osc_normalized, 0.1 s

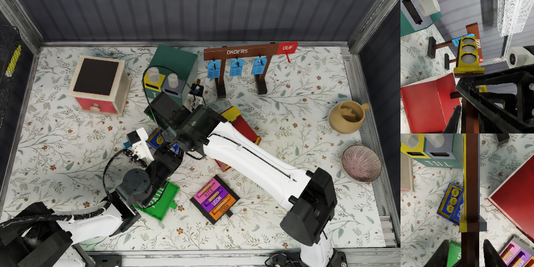R 333 32 181, 45 8 -89, -20 -96 -19, 38. L 307 40 178, 83 -55 -5, -10 -24 97, 18. Camera 1 2 928, 40 -1 -92, -1 -100 1

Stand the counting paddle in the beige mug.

[0.016, -0.009, -0.008, 0.001, 0.002, -0.004, 0.17, -0.001, 0.000, -0.002, 0.000, 0.000, 0.000, 0.91]
